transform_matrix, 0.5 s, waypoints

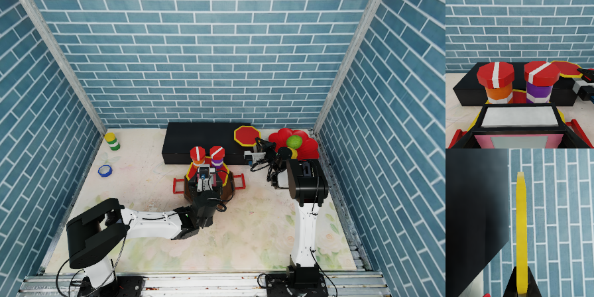R 564 -230 122, 89 46 0, 1 -2 100, 6. L 330 -7 198, 99 -1 -13, -1 -100 2, 70. Camera -120 -52 890, 64 -2 -77, -1 -100 1
right matrix: -0.464 0.010 0.886 0.564 0.886 -0.016 0.464 -0.230 0.019 1.000 -0.001 0.122; gripper: 0.006
left matrix: 0.128 -0.009 0.992 0.330 0.021 -1.000 -0.011 -0.007 0.992 0.022 -0.128 0.198; gripper: 0.070

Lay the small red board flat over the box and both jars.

right matrix: -0.464 0.017 0.886 0.563 0.886 -0.016 0.464 -0.230 0.022 1.000 -0.008 0.120; gripper: 0.000
left matrix: 0.130 0.000 0.991 0.330 0.010 -1.000 -0.002 -0.007 0.991 0.011 -0.130 0.196; gripper: 0.092
